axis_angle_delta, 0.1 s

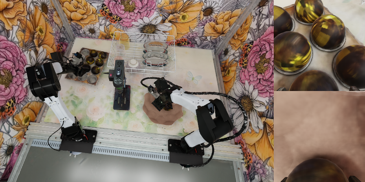R 246 -144 29, 18 11 -98, 77 -63 8, 64. L 446 380 58, 62 -53 -57, -64 -77 2, 67. Camera -133 -23 895, 46 3 -89, 10 -99 2

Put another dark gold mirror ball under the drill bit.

right position: 0.1 0.1 0.1; rotation: -0.32 -0.33 0.89 1.0; gripper: 5.9
left position: 0.1 0.2 -1.1; rotation: 0.65 0.76 0.06 1.6; gripper: 6.8
